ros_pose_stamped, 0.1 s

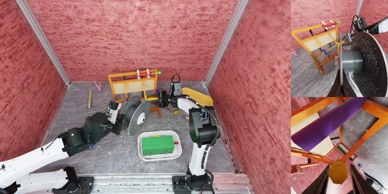R 461 -117 135, 39 77 -51, -70 -11 -70, 46. L 246 47 277, 76 -51 -40, -54 -84 5, 3. Camera -131 -60 883, 63 -1 -77, -1 -100 0
right_pose: {position: {x: 0.4609, y: -0.1167, z: 0.1350}, orientation: {x: -0.743, y: 0.450, z: 0.036, w: 0.494}}
right_gripper: {position: 0.0464}
left_pose: {position: {x: 0.2465, y: 0.0470, z: 0.2766}, orientation: {x: 0.806, y: -0.222, z: 0.521, w: 0.172}}
left_gripper: {position: 0.0033}

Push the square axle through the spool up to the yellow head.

right_pose: {position: {x: 0.4638, y: -0.1112, z: 0.1352}, orientation: {x: -0.741, y: 0.446, z: 0.034, w: 0.500}}
right_gripper: {position: 0.0460}
left_pose: {position: {x: 0.2465, y: 0.0469, z: 0.2767}, orientation: {x: 0.806, y: -0.221, z: 0.522, w: 0.173}}
left_gripper: {position: 0.0000}
